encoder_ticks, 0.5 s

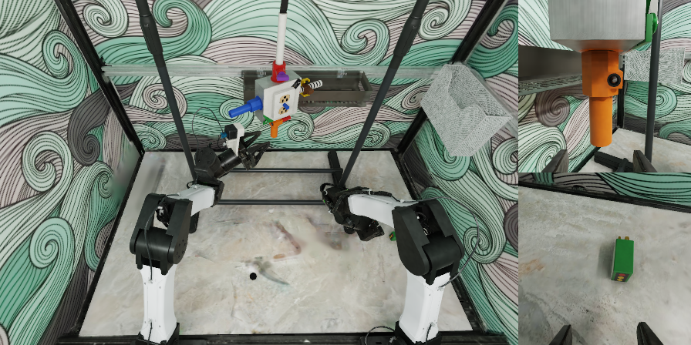R joints 19 118 73 -60 51 104, 342 -331 65, 10 -79 -61, -98 -17 5, 45. L joints -13 124 79 65 45 -15, 521 55 297, 47 -84 26, -88 -48 1, 47. Camera -52 74 844, 63 -1 -78, -1 -100 1
2266,3389,2874,1361,2630,3228,45,1899,3454,2950,2790,2562,1872,47

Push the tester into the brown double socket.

2244,3438,2856,1345,2685,3343,44,1899,3454,2950,2790,2562,1872,47
